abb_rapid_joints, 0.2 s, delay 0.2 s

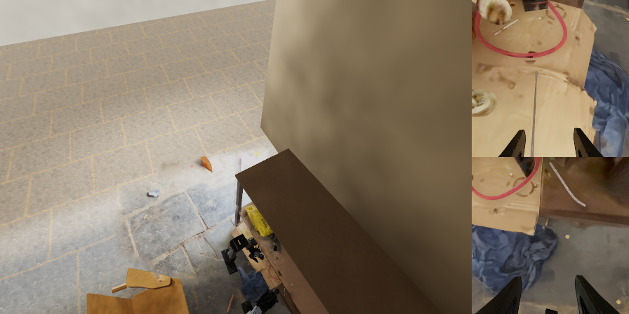R joints 13 45 22 -38 -1 -2, 196 -171 109, 47 13 -87, 26 -96 0, 54. L joints 7 100 26 -2 46 63, 251 129 30, 26 -70 -67, -90 -43 11, 49. Camera -125 -211 2218, 24 55 -80, 92 -40 0
T_ROB_R: MoveAbsJ [12.9,45.1,22.3,-37.8,-1.2,-1.9], vmax, fine, tool0;
T_ROB_R: g_MoveTo 54.0;
T_ROB_L: MoveAbsJ [7.3,100.0,26.2,-2.1,46.2,62.8], vmax, fine, tool0;
T_ROB_L: g_MoveTo 48.9;

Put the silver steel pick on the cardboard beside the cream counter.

T_ROB_R: g_MoveTo 53.7;
T_ROB_L: MoveAbsJ [21.5,93.2,25.7,-18.3,57.8,83.6], vmax, fine, tool0;
T_ROB_L: g_MoveTo 60.2;
